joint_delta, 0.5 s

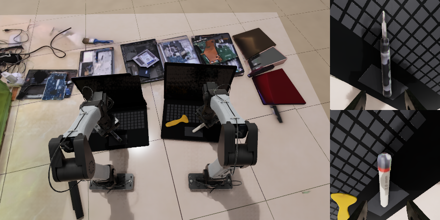R joints 1 93 63 -60 0 56, 275 -223 78, 0 0 -100, -82 -58 0, 51. L joints 5 85 53 -57 0 -41, 236 252 69, 1 0 -100, 72 -70 0, 51. Camera -90 -26 904, 47 0 -88, 0 -100 -1

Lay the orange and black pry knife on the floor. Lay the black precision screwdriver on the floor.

R509511496509497518499 L498513494509504483499
